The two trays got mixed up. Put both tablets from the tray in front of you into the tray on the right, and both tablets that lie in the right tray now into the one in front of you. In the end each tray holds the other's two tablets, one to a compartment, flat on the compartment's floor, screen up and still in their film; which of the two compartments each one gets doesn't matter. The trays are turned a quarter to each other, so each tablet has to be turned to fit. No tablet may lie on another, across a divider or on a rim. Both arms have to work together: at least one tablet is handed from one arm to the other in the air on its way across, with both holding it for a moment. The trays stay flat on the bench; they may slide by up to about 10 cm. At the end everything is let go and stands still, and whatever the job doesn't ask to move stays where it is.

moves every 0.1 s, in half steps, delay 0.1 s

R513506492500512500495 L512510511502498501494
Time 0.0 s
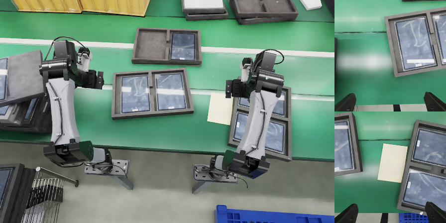C562 R574670361502588547600501495092 L423669373504587548600500492092

R526514487502524501495 L527520521505494503494
R538530473498542506488 L558554546499492504483
R545534463500556510491 L581574566498488503486
R552538454500568514484 L599586582500482503476
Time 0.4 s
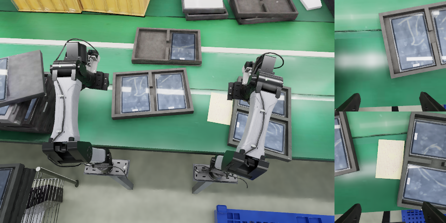C562 R577675359505590543599502484081 L430676375505589545599500490076

R554544450500576517488 L604594592503474502483
R556548451499578519484 L605590594508472503476
R552548454497578518490 L604580592512470501484
R554550455497578518484 L605566598516470499477
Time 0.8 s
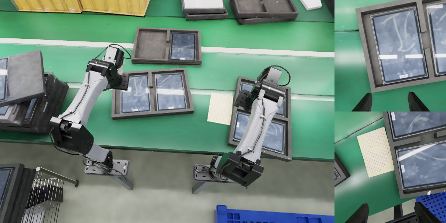C562 R585684350511593535586509450061 L450693386501592539600502492045

R556554451496580519488 L608558600518472495485
R558562448493584520483 L609560599515474496477
R557568450489584522488 L612556598516476494484
R553566452489580519484 L602558588516478494486
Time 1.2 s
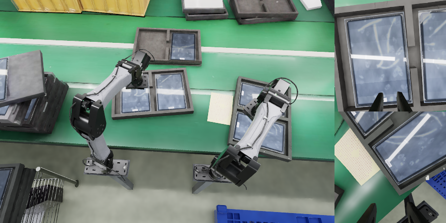C562 R594694342513596524558513419040 L468709398497592539600504500015

R552566454489578519489 L588568574512480496494
R550564450489578519484 L551578546508484499494
R552564446489580519489 L522582525506486502500
R550566447489578519487 L502562514506490502500
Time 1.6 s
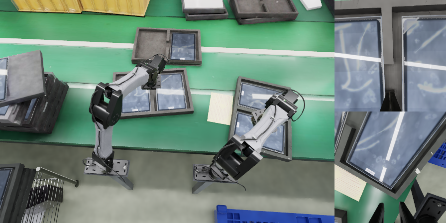C562 R602705334509599513520511403019 L481724406495592539600503506000

R546566449487574518492 L497552508506492502500
R535568456490564515493 L500518510507496500500
R526574462491554513500 L503488510507498497500
R514576473494538508496 L503480510507498497500
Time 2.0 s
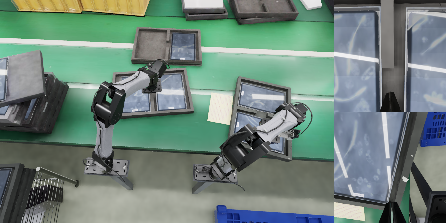C562 R610716327503600505485506401002 L481731406495592540600502509000

R507574483495524504500 L503482507
R504560491497514500500 L503482507
R506548495497508500500 L501482506
R503520500500506500500 L501482506
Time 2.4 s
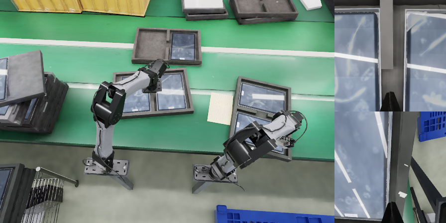C562 R610727325501600503474503403000 L481731406495591540600502509000

R496500502503504500500 L501482506
R493494500 L501482506
R490494498 L501482506
R490494498 L501482506
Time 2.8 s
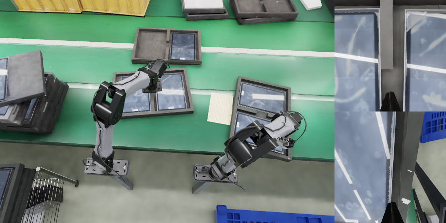C562 R612728325502600504474504404000 L481730406495591540600502509000

R490494498 L501484506
R490494498 L501484506
R490494498 L501484506
R491494496 L501484506
R491496496 L501484506
R491498496 L501484506
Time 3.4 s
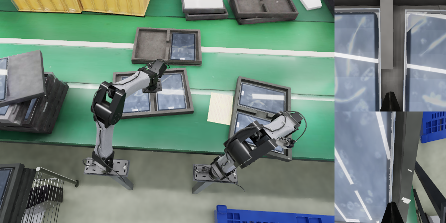C562 R612728326503600505473505404000 L481730406495591540600501509000

R489500495 L501484506
R489500495 L501486506
R489500495 L502492504
R489500495 L502494504
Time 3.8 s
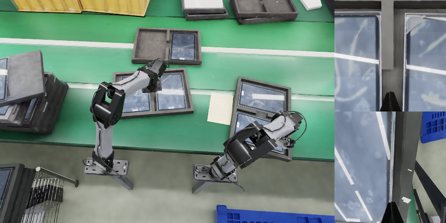C562 R612728326503600505472505404000 L481729406495591541600501509000

R489500495 L502494504
R491500496 L502494504
R491500496 L502494504
R491502496 L502494504
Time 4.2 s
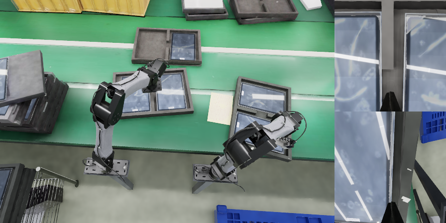C562 R611727325503600505472505404000 L481729406495591541600501510000

R492502497 L503496502
R492500497
R494500498
R494500498
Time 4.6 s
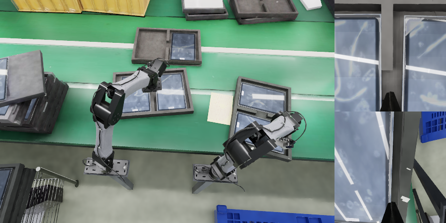C562 R611728325503600504472505404000 L481729407495591542600501510000

R494500498
R494500498
R494500498
R496500499
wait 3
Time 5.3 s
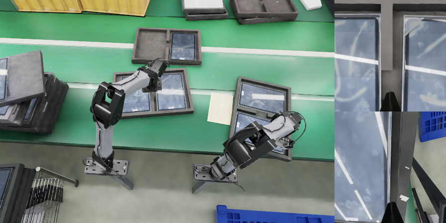C562 R611728325502600504472504404000 L481729407495591542600501510000

hold
R502522501504498505500 L508520513498502499500
R503544502504498508500 L516542526498506496500
R503552502504498508500 L510566514494504498500
R511552505 L500598497489504502500
R518544510504494498500 L494606484485504504500
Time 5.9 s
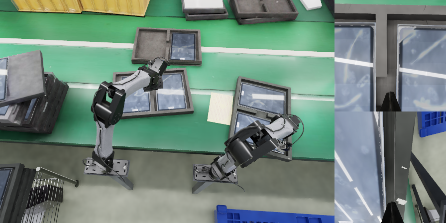C562 R608732324496600504471503404000 L483728410497589545600498509000

R520540509503494495500 L489604480484504506500
R519540508503494495500 L492590484485504504500
R517540507503496495500 L493580485486504502500
R515536506502496497500 L490560486489504502518
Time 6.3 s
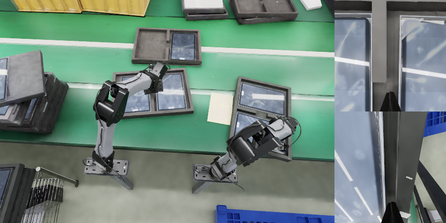C562 R609736325497600505471504404000 L483735410497589545600499509000

R515534503 L488544486490504500518
R516520499498496496500 L486530485493504500531
R515508496495496494500 L486516485494506498519
R515504496495496494500 L485514487494506498528
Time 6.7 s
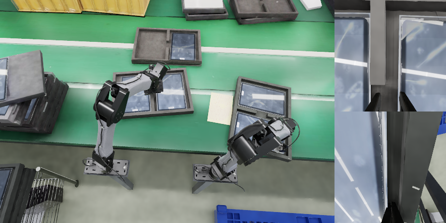C562 R609739325497600506471505404000 L483736410497589546600498509031

R515504496496496495500 L484512489494506498519
R515504496496496495500 L482516487493504500527
R515504496496496495500 L480522486491504499518
R514504498496496495500 L480524486491504499528
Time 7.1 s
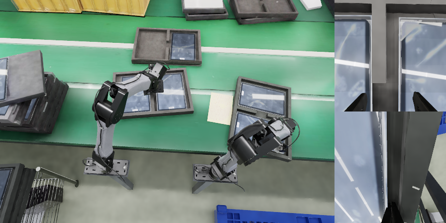C562 R609739325497600506471505404000 L483734410498588547600498509066

R514504498496496495500 L482524487491504499519
R514504498496496495500 L486522488491504499510
R514504498496496495500 L488520489491504499500
R514504498496496495500 L488520489491504499500
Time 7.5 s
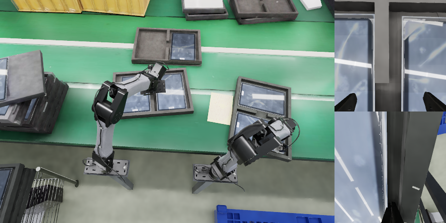C562 R609739325497600506471505404000 L482735410498589546600498509090

R514504498496496495500 L488520489491504499500
R514504498496496495500 L488520489491504499500
R514504498496498495500 L488520489491504499500
R512504496 L489520488493504500480
R510504497 L492516490496504499480
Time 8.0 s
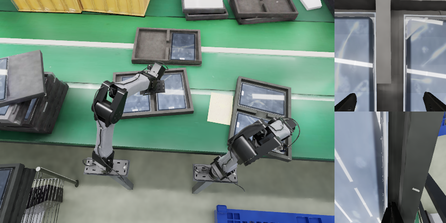C562 R610739325498600506472505404000 L481735410498589545600498509085

R508504499 L499514492496504499489
R507504500 L506512492
R506504499 L506512492
R506502499 L505512493
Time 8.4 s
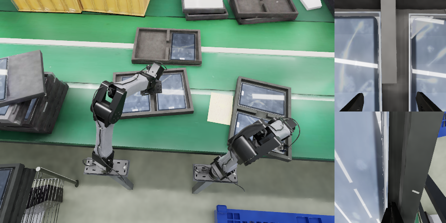C562 R610739325499600505473505404000 L480736409498589545600498508070

R504502501 L504498491494502501481
R504502501 L501482488492502501481
R504502501 L503462485491502499472
R506502499 L505442486491502496481
